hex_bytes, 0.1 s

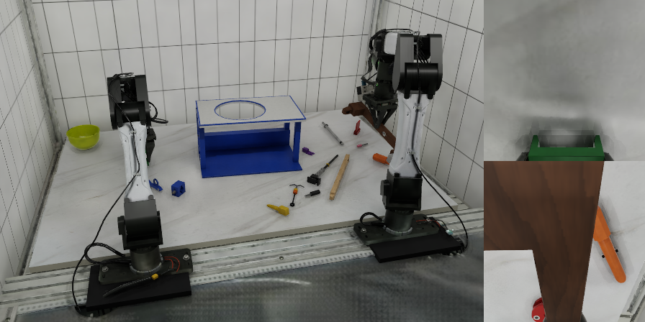R 407 538 1186, 0 100 0, 94 0 35, 12. L -318 666 1199, 1 100 -1, 94 0 34, 41. Camera 685, 0 49 87, 100 0 0

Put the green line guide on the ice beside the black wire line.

800800800800800800FFF800800800800800800FFF
